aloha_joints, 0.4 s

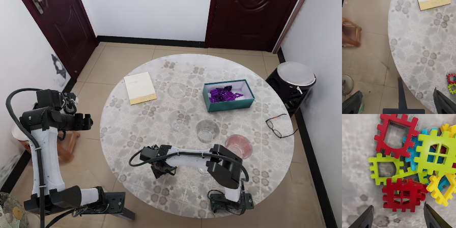R joints 68 107 74 -53 6 40, 146 10 57, 11 3 -99, 46 -89 2, 65. L joints 13 77 99 -85 7 10, 271 356 319, 47 -1 -88, 3 -100 3, 92. Camera -136 -34 980, 56 0 -83, -2 -100 -2
[0.233, 1.346, 1.734, -1.489, 0.129, 0.180, 1.00, 1.182, 1.866, 1.289, -0.934, 0.098, 0.705, 0.71]

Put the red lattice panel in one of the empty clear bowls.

[0.233, 1.346, 1.734, -1.489, 0.129, 0.180, 1.00, 1.177, 1.905, 1.275, -0.909, 0.112, 0.718, 0.72]
